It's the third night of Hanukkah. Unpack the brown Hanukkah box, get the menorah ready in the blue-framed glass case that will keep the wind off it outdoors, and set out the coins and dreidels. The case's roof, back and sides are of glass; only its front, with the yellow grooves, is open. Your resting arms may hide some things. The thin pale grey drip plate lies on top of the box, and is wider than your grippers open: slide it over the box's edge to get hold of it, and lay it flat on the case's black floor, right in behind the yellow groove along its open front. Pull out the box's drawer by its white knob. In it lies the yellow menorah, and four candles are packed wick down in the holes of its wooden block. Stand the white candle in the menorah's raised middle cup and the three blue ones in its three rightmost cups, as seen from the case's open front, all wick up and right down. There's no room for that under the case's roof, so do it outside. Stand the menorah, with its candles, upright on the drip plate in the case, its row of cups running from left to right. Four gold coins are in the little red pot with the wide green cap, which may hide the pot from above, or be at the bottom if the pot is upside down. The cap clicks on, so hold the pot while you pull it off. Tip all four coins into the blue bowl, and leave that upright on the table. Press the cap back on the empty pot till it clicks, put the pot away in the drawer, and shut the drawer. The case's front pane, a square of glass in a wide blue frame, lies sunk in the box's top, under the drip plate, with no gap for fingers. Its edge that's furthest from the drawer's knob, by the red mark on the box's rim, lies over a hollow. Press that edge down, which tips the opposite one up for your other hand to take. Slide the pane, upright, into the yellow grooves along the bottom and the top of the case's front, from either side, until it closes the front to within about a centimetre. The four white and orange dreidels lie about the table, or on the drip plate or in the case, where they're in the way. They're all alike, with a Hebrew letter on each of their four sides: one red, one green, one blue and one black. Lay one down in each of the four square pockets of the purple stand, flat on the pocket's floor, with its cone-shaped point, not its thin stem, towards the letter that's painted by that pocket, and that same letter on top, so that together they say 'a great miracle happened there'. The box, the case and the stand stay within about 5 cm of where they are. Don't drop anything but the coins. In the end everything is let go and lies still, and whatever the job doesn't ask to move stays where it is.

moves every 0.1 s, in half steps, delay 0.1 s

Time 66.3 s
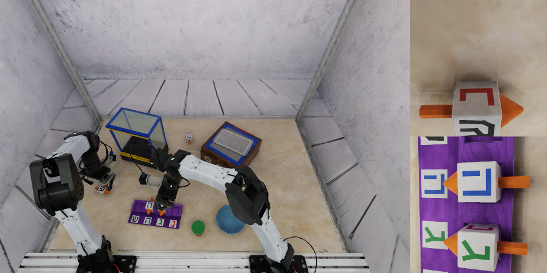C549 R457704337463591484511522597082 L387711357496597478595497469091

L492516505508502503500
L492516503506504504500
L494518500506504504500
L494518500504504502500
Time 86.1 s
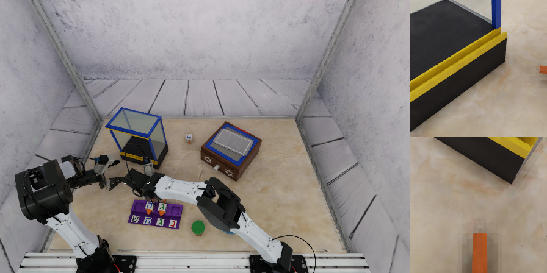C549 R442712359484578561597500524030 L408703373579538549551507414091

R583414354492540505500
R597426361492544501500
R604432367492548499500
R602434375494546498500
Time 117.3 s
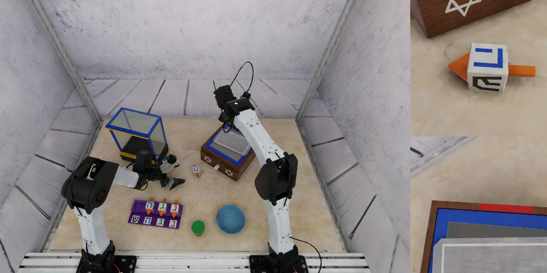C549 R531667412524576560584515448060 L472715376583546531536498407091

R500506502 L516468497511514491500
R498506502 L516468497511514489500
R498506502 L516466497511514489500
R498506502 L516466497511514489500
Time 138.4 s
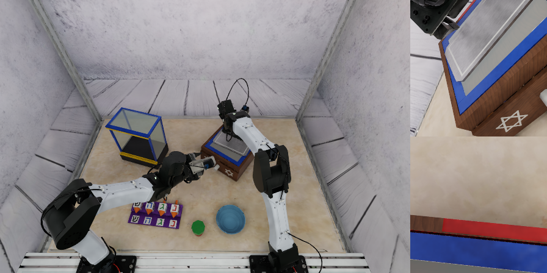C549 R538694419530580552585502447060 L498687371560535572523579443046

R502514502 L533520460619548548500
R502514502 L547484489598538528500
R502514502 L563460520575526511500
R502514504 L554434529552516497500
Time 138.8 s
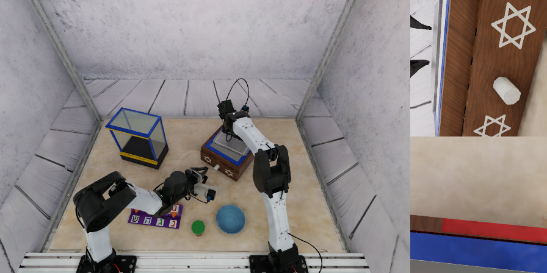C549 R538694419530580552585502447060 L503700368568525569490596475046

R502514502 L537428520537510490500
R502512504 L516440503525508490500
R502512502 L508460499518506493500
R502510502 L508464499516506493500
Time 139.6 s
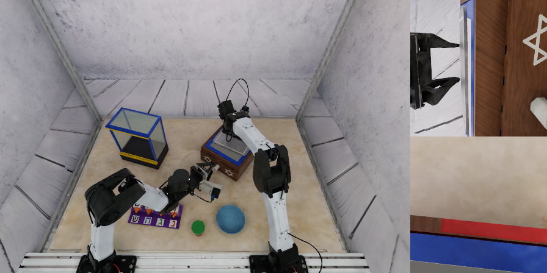C549 R538695419530580552585502448060 L507695371570516570491599486046

R500510502 L506470500512504493500
R500510502 L506470500512504493500
R500510502 L506472498512504493500
R500510502 L506472500512504493500
R502510502 L506470498512504493500
R502510500 L506472500509504491500
R500508500 L506470500509504491500
R500508498 L506472500509504491500
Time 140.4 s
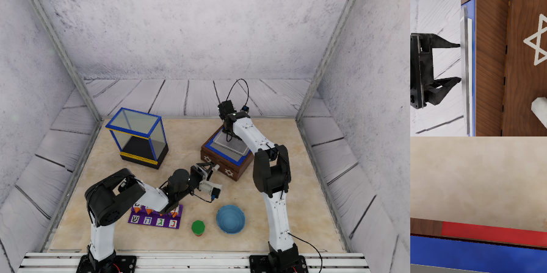C549 R539695420530580552585502448060 L507695371570516570491599487046

R500508498 L506470500509504491500
R500508498 L506470500509504491500
R500508498 L506470500509504491500
R500508498 L506472500509504491500
R500508498 L506472500509504491500
R498506498 L504474500510504493500
R500506498 L504476500508502493500
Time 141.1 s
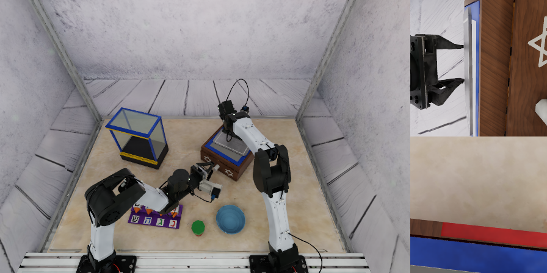C549 R539695420530579552585502448060 L507694371571515569492599488046

R500506498 L504478500508502495500
R500506498 L502480500508502495500
R495508490 L502478500508502495500
R491508483 L504478500508502495500
R484508471 L504478500508502495500
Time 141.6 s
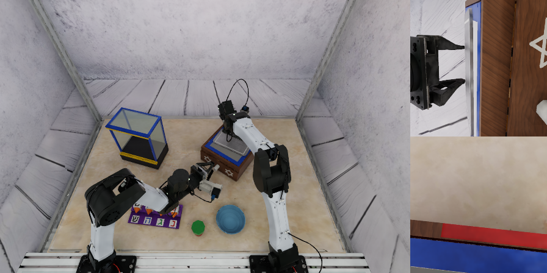C549 R539696421531578553585502448060 L507694370571514569492599488046

R479506457 L504478500508502495500
R466504442492498503500 L502478500508502495500
R457506429490498505500 L504478500508502495500
R453506423488498505500 L502480500508502495500
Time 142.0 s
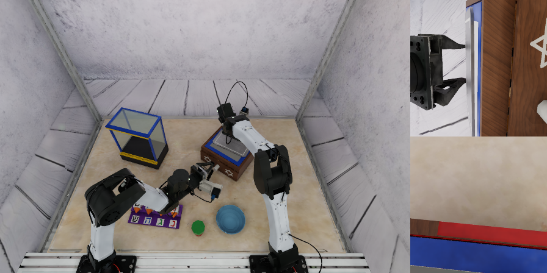C549 R538695418534576556585501447060 L507694371571514569492599488046

R453506421488498505500 L502480500508502495500
R451508421486498505500 L502482500506502496500
R453510419486496505500 L502484500506502496500
R455510421486496505500 L502484500506502496500
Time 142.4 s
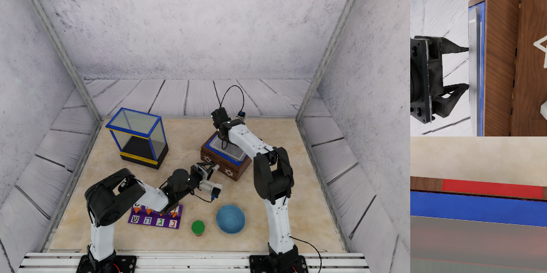C549 R533695411534575556584502446060 L507693371571513569492599489046

R459512421484496505500 L502484500506502496500
R463512428484496507500 L502486500506502496500
R468512434485498509500 L502486500506502496500
R474512446486498507500 L502486500
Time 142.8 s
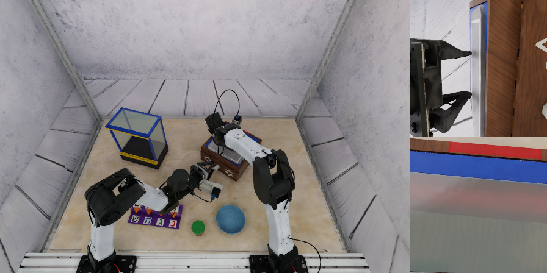C549 R529695405534575556585501447060 L507693371571513569493599489046

R479512453486498507500 L502488500
R483494459486498507500 L502490500
R485476461486498507500 L502490500
R479448451486498507500 L502490500
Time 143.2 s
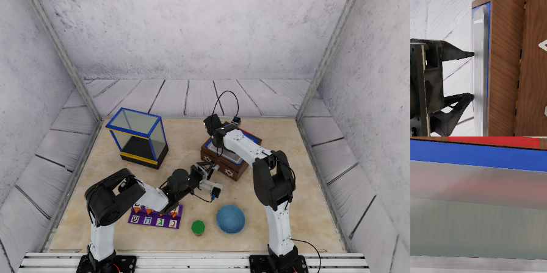C549 R529695404534576555585501447060 L507693371571512569493599490046

R474422444488498507500 L502490500
R470396446494498506500 L502490500
R473378448499500508500 L502490500
R483398457501500508500 L502492500
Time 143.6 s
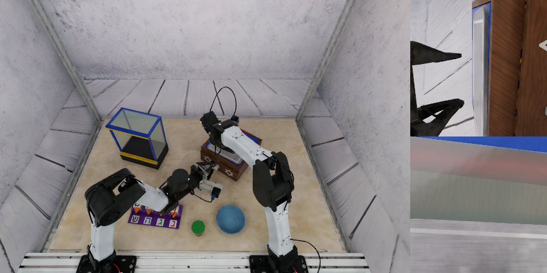C549 R525687398533580551586497448060 L507692371571512569493599490046

R494428464502502506500 L502492500
R502456470 L500494500
R498462476
R497460480504500506500
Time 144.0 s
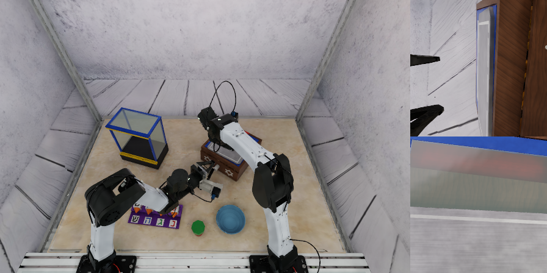C549 R524683396533580549585496448060 L508691370572510569494599491046

R495458482504500506500
R495458484507500508500
R495458484507500508500
R493458486507500508500
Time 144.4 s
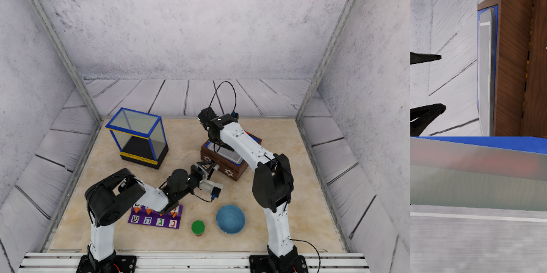C549 R525683396534581548585496448060 L508691370572510569494599491046

R493458486507500508500
R493458486507500508500
R493458486507500508500
R493458486509500507500
R493458488509500507500
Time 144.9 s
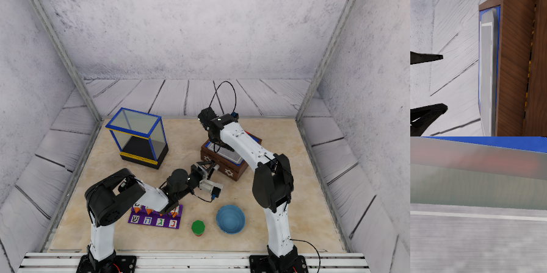C549 R525682395533581548585496448060 L508691370572510569495600492046

R493464492508500505500
R498478496
R498486496
R498486498
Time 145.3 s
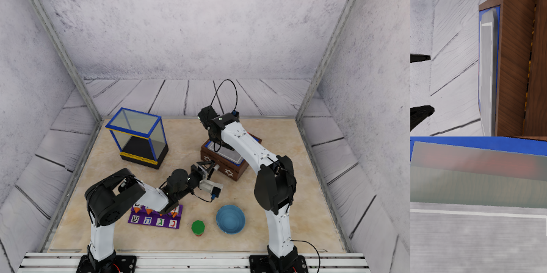C549 R524679394532580550585499448060 L508691370572510569495600492046

R498486498
R498486498
R498486498
R498486498
R498486498
R498486498
R498486498
R498490500
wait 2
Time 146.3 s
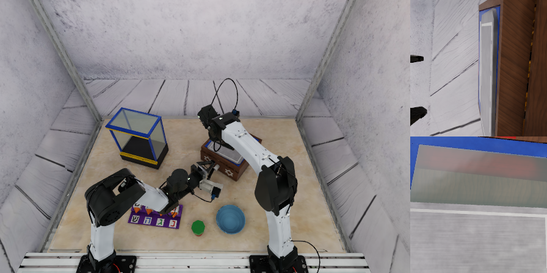C549 R524677394531580551585500448060 L508691370572510569495600492046

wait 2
R513518521492502505500
R525532540487502509500
R534550560481504511500
R544580567470504508500
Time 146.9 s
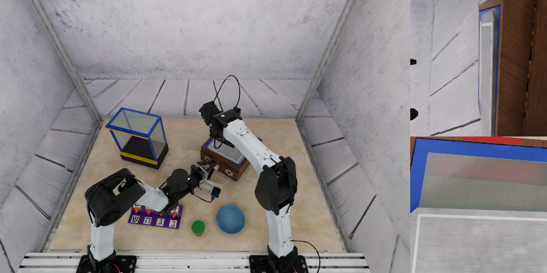C549 R525674399527581552584506446060 L508691370572510569495600492046

R540600564464500506500
R534602556462496508500
R525590538468494506500
R520582527472494506500
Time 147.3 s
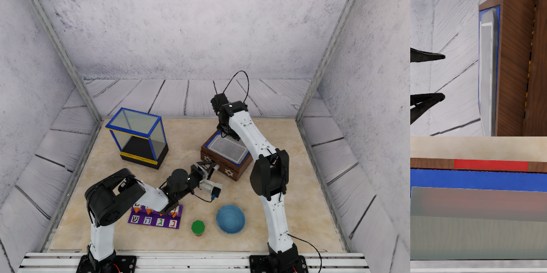C549 R532683410524588542582505443060 L508691370572510569495600492046

R512576507478494501500
R506574504482494499500
R502574498484494499500
R502576502486496499500
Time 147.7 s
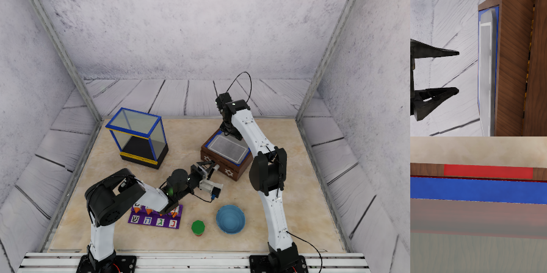C549 R533688410522590537582503443060 L508691370572510569494599492046

R504574500486496499500
R504568498486496499500
R504558500486496499500
R504548502490496499500
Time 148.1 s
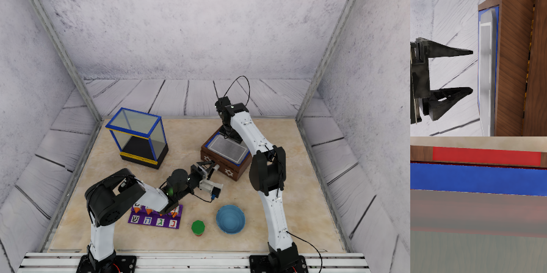C549 R533693409522592534582501443060 L508691370572510569494599492046

R500546494490496499500
R495544486490498497500
R488542477490498497500
R482530473494498498500
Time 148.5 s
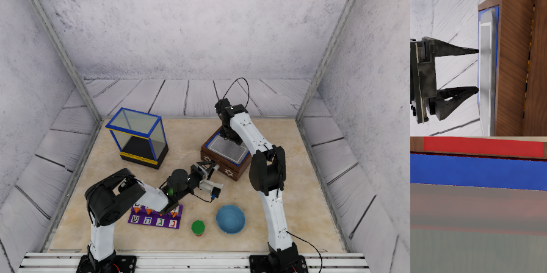C549 R533695408523592533582500443060 L508691370572510569494599492046

R478530465494496498500
R473528462492496501500
R475530462490498501500
R480530463490498501500
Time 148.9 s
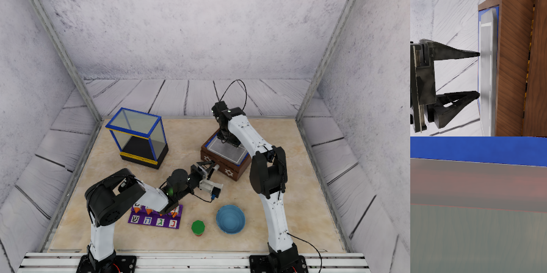C549 R529695405522591534583500444060 L508691370572510569494599492046

R481530461490500501500
R481530459490500499500
R486528467490500499500
R492528476492500499500
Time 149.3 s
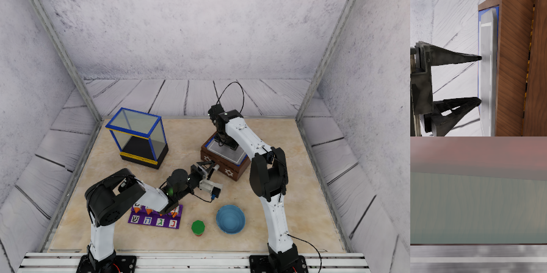C549 R526695401522591534583501444060 L508691370572510569494599492046

R501514488494500500500
R504500494496500500500
R504482494500500498500
R501462492506500496500
